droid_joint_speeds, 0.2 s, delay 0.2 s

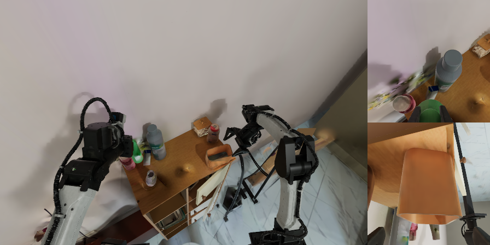R joints 2 125 105 -77 -36 79, 393 -196 105, -12 58 -81, -98 -20 0, 93. L joints -12 68 78 -46 0 0, 340 240 327, 79 -16 -58, -20 -98 0, 19. Camera -47 47 866, 63 -3 -78, -8 -100 -3

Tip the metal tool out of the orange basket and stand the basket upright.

[-0.11, 0.35, -0.13, 0.08, -0.53, -0.37, 0.01, 0.00, 0.00, 0.00, 0.00, 0.00, 0.00, 1.00]
